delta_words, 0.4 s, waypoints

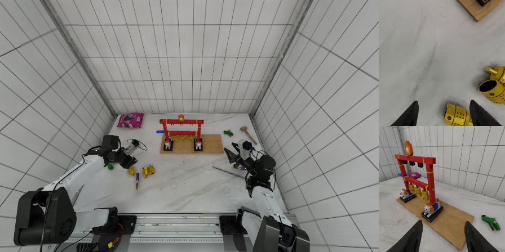R 205 598 356, -57 7 82, 82 2 57, 54. L -338 716 354, 21 89 41, 78 10 -62, 68. Camera 794, -1 77 64, 100 1 0

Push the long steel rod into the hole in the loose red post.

R left 2 down 10 near 32 tipaway 2 ccw 7 open 1 L left 12 down 7 near 27 tipnear 11 cw 6 tipleft 8
